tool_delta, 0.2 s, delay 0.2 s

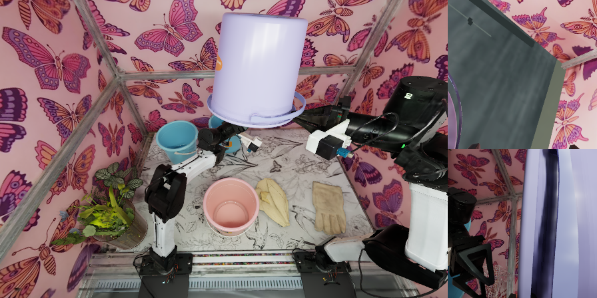R 156 273 320, -87 13 48, -1 -97 24, 7. L 105 391 489, 79 -60 7, 34 54 77, 59. Camera 858, -2 77 64, 100 2 0

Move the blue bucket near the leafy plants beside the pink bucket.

R490488491495500496493 L462540416453466436496
